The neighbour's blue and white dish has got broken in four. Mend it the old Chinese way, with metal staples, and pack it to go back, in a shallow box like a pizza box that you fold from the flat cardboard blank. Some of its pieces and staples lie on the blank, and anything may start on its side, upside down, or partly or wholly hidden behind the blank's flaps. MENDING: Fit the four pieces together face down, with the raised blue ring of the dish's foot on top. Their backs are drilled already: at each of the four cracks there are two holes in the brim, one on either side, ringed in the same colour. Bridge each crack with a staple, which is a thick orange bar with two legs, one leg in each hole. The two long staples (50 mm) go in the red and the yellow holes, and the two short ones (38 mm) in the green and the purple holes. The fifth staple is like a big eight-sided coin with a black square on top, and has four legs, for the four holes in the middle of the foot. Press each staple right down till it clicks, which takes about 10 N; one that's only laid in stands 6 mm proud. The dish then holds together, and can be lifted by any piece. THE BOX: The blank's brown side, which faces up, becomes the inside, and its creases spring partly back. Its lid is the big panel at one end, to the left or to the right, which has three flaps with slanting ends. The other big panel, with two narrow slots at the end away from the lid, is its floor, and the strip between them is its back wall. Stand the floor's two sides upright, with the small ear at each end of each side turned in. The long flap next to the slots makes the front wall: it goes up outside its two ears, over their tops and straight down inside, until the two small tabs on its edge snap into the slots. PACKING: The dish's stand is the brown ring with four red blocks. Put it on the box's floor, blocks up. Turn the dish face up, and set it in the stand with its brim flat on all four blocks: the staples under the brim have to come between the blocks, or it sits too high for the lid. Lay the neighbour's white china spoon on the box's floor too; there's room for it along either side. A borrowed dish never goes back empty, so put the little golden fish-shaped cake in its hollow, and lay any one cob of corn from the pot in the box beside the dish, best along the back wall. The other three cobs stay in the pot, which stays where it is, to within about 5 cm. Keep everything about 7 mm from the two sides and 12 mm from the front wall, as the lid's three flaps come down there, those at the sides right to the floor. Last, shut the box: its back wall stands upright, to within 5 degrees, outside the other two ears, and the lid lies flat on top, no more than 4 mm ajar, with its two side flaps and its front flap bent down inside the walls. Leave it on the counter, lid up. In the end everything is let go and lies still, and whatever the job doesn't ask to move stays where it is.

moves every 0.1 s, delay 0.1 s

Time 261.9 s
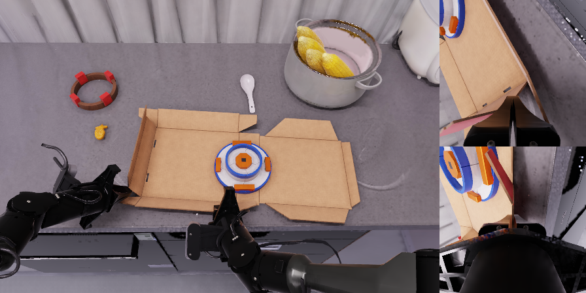C559 R499668313476569568495569428003 L447662322549572550449570450000

R497501497500497499499
R497502497500497499499
R497501497500497498499
R497501498500497499499 L496500494
R497501498501497498499 L492499489
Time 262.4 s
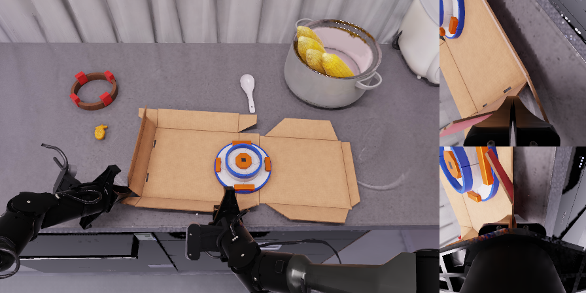C559 R499668313476569568495570428003 L447662321549571550449570450000

R497501498500497498499 L489494484
R499501499 L487490481
R500501500 L486485482
R501501501 L488484486
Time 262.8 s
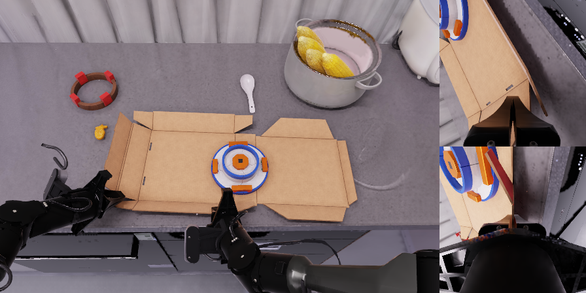C559 R498668312474569567497569428003 L444659317549571551450571451000

R502501501 L490486491
R500501498501499499499 L491486495
R498501496501498499499 L491488497
R497501495501497499499 L492489498
